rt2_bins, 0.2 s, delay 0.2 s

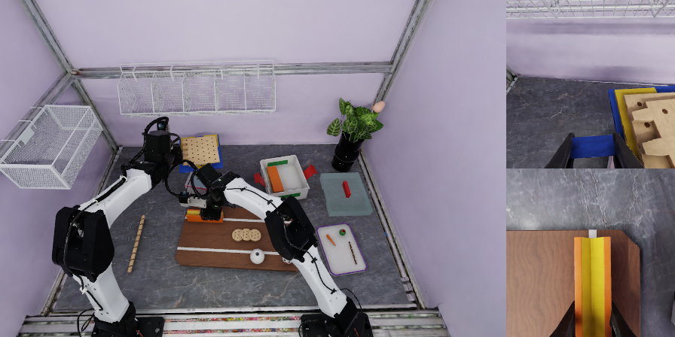R 356 109 48, 5 45 -89, 100 -8 2, 29. L 540 227 207, 87 10 -49, 9 -100 -4, 34. Camera -118 -63 881, 64 -1 -77, -2 -100 -1

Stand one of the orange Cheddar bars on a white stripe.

0 127 127 127 126 128 128 115 128 128 128 128 128 128 255
